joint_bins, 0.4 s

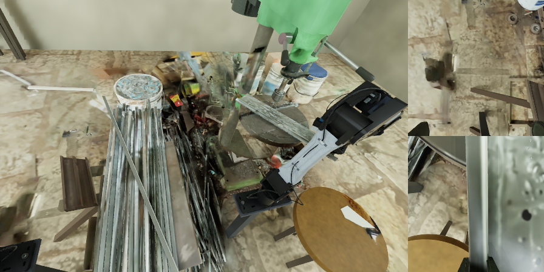R joints -78 104 79 -69 -17 -111, 113 -697 25, 27 13 -96, 53 -84 4, 15. L joints 14 78 98 -84 6 11, 276 449 233, 45 0 -89, 1 -100 1, 92. Camera -181 -31 569, 60 -28 -75, -27 -95 14

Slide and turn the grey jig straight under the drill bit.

127 118 116 134 127 137 0 128 128 128 128 128 128 255
